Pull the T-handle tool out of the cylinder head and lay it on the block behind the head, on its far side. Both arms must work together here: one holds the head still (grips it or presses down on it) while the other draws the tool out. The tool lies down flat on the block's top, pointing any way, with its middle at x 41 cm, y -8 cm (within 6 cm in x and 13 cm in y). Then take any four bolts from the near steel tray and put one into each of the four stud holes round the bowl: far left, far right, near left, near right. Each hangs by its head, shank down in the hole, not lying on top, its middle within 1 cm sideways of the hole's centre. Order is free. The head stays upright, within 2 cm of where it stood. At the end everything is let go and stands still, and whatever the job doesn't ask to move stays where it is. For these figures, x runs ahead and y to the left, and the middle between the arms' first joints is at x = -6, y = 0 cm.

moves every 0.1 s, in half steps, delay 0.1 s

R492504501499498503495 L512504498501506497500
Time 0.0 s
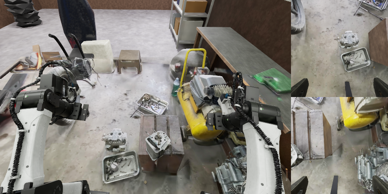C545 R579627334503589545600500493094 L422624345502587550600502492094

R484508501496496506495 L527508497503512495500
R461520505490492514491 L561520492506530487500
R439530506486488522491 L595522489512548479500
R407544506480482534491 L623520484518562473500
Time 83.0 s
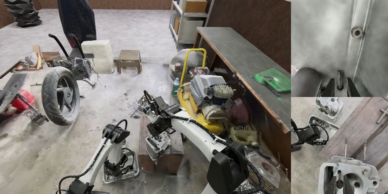C545 R508663344470593519577512563010 L453775322499600505532506405018

R499490503505502503500 L499504503
R499490503
R499490503505502503500
R498490501
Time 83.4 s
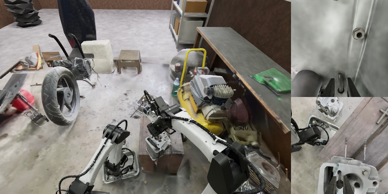C545 R508663344470593520577511563010 L453775323499600506532506405018

R498490501
R501490502
R501492502
R501492502
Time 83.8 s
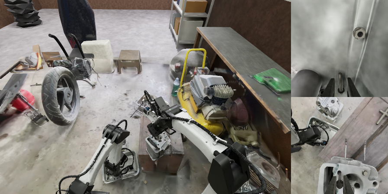C545 R508663344469593521577511563010 L452775323499600506532506406018

R501492502
R501492502
R501492502
R499494503
R499496503
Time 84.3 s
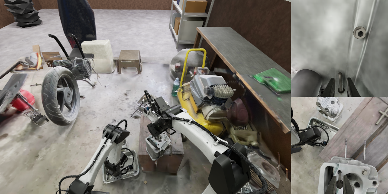C545 R508662344469593521577511563010 L452775323499600506532506406018

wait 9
R498498501500504500500 L500504500
R498498501499508503500 L500510500
R498504501499506503500 L500512500
R500508500 L500510500
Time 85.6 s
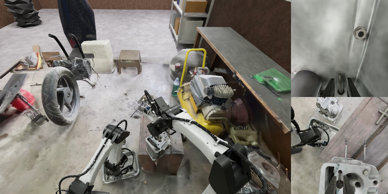C545 R508662344469592522578512561010 L452776322499600505532506406018

R500512500 L501506502
R503518497
R504522492 L501502502502498499495
R506526492 L501502502502498499495
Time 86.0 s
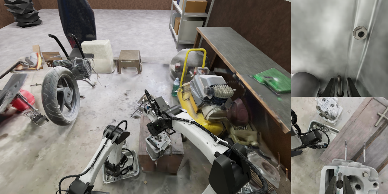C545 R508662345468592523579512561010 L452777322499600505532505406017

R504520492 L501502502502498499493
R504518492 L499502503501500502494
R506518492 L499502503501498502495
R505518490 L499502503503498501495
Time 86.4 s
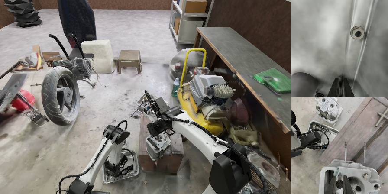C545 R508663345467592524579512561010 L452777322499600504532504406006

R505518490 L497500503503498501495
R505518490494500496500 L497500503
R505518490494500496500 L499502504
R505516490494500496500 L499502504503500501506
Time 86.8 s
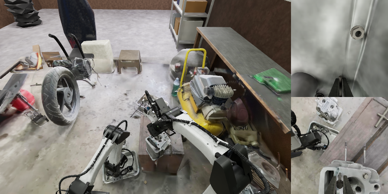C545 R508663345467591525579512561010 L452777322499600504533504406005

R505516490492500496500
R505516490492500496500
R505516490492500496500
R505516490492500496500
R506516492494500496500
R504514492494500496500
R503514495494500496500
R502514493495500497500
R504514492495500497500
R502514493495500497500
R502514493495500497500
R504514492495500497500
R502514493495500497500
R504514492494500496500
R504514492494500496500
R503500495496496495500 L497486499
R503486495498492494500 L497470499
R503486495498492494500 L500432500
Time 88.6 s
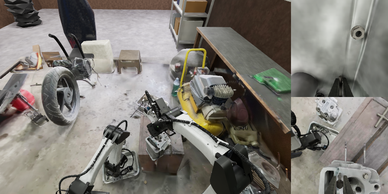C545 R508663345467591525579512560010 L452777322499600505533505406005

R503486495496492495500 L501396497
R504486499499494496500 L507368502500496500500
R503486501 L510366503497494499500
R503488501 L508384493488482502500
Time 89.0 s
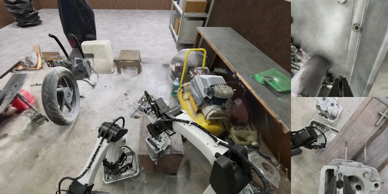C545 R508663345468592523578512561010 L453763324500600509534508406005

R503486501 L505400477478472503500
R499486504 L505412465468460505500
R498484507 L507416458462454506500
R500484506 L514414461460446505500
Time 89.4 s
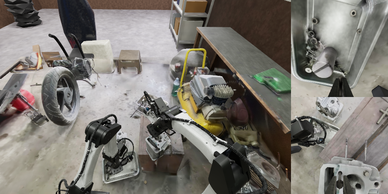C545 R508663344469593521577511563010 L454748327498600506547506412005

R500486506 L522410465458442501500
R498490507 L523404463456434500500
R497490510506502504500 L523398456452430501500
R497490510506502504500 L525394456452428501500
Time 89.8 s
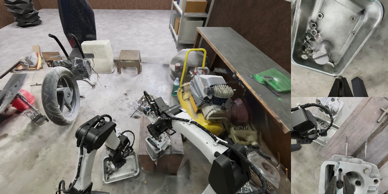C545 R509663343470593520577511563010 L458737328499600493569496428005

R497490510506502504500 L525388456452424501500
R497492510506502504500 L523386456451422500500
R494492508506500504500 L524382458449422500500
R494492508505500503500 L527380461451422500500
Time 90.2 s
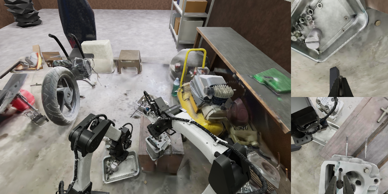C545 R509663343470593520577511563010 L462725328504597477589486457005

R494492508 L530378463451424500500
R496492508 L531376460453424499500
R497492505 L531374462453424499500
R497494505 L532374464453424499500
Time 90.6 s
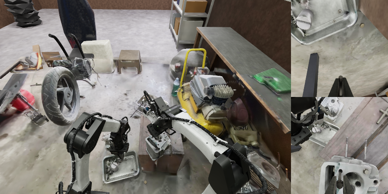C545 R508662344470593521577511563010 L466712329515593465598482494005

R499494503 L535372467453424499500
R499494503 L536372469454424496500
R500496500 L536370469454424496500
R500496500 L537368471454424496500
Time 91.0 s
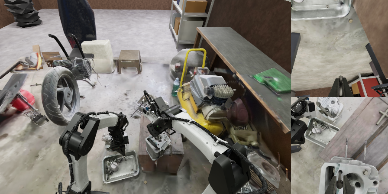C545 R508662344469593521577511563010 L470700329528587459594485532005

L537368473454426496500
L535376473458432495500
L533382472461436496500
L524402471467450496500
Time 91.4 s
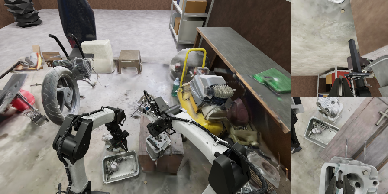C545 R508662344469593521577511563010 L474687329542581459578491562005

L521416474473462494500
L514436474479476494500
L511446475483484493500
L507452477487490494500
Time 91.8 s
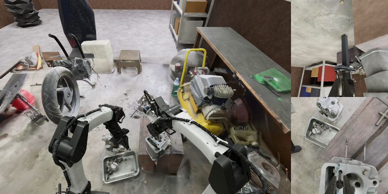C545 R508662344469593522577511563010 L476681328548578460566498575005

L507452477491492492500
L506454479493494492500
L506454479493496492500
L504460480494496494500
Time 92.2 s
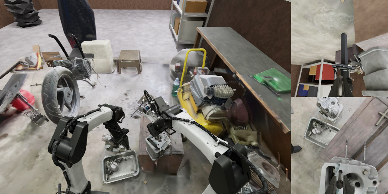C545 R508662344469593522577511563010 L477679328550577459564499577005

L503474484492498496500
L500488487493498498500
L500498494
hold
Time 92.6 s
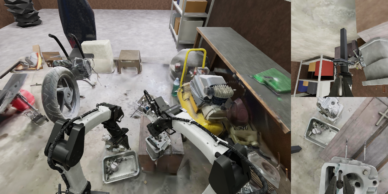C545 R508662344469593522577511563010 L477675326552574458563499578005

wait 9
R500500500502496499500
R499502498502492499500
R501506497502492499500
R501510497
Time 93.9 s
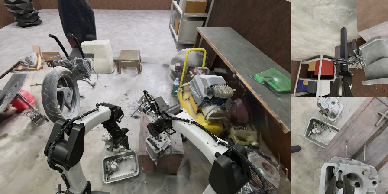C545 R508661344469593522576510564010 L477675325553574458563500578005

R501516496
R501520496
R501526496
R501530496
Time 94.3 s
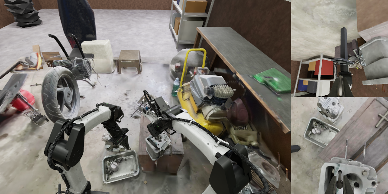C545 R508661344469592523575509566010 L477675325553574458563500578005

R501526496
R501522496
R501518496
R501518496
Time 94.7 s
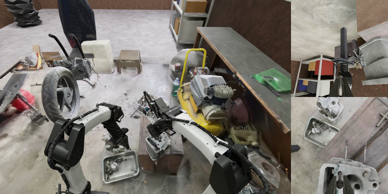C545 R508663344469592522575510566010 L477675325553574458563500578005

R501518496
R501518497
R501514497
R500508500
R499504498
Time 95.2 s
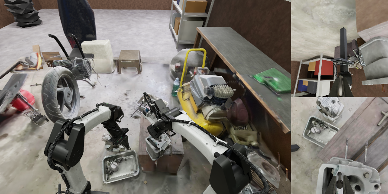C545 R508665344469592522575509566010 L477675326553574458563499578005

hold
hold
R501514497498502501500
R501526496498504501500
R501534496498506501500
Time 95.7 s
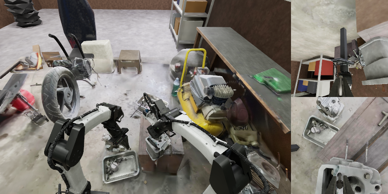C545 R508666344469592522575510566010 L477675326553574458563499578005

R501534496498508501500
R502520499498508501514
R502508499498508501512
R501498502500506500508
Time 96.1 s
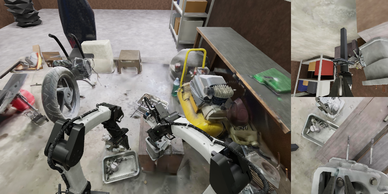C545 R508671343468593521575511565017 L477675325552574458563500578005

R501498502501506502500
R500498500500506500500
R500498500500506500500
hold
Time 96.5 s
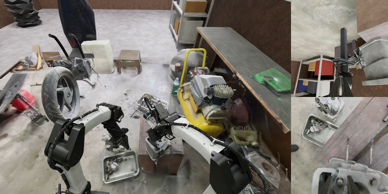C545 R508671343468592522576511564021 L477675325552574458563500578005

hold
R499482503
R497466505
R486448490509498508500
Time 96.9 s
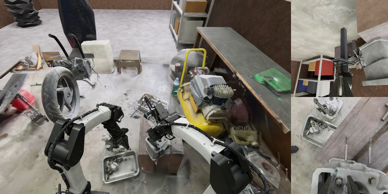C545 R509671343469592522577511563021 L477675325552574458563500578005

R477434476515496514500
R462446443527492523500
R448468422536490530500
R443488420544490536500
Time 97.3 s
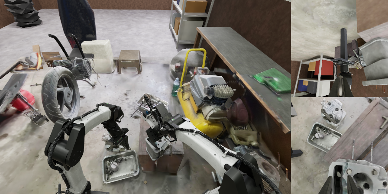C545 R505662337461587530574510566021 L477675325552574458563500578005

R437486439550492542500
R440474465554496547500
R440462480556498548500
R446458495555498549500
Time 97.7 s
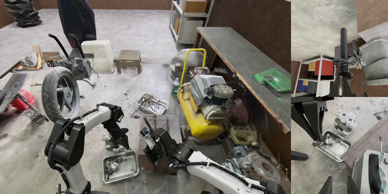C545 R499665321445572542567508574021 L477675325552574458563500578005

R449456500554498547500
R454460507549498545500
R455462509548498543500
R448472515539500535500
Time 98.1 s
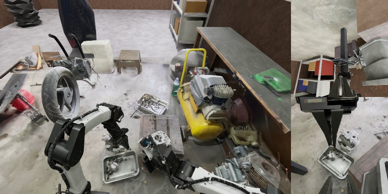C545 R494666317433552553563504577021 L477675325552574458563500578005

R444486521530500528500
R449494524521502518500
R460496520517502513500
R474486515514502510500
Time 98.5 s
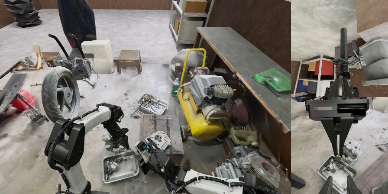C545 R487668318428540557563502578021 L477675325552574458563500578005

R482486510511500507500
R491490510508500504500
R492496507507500502500
R492500507506500500500
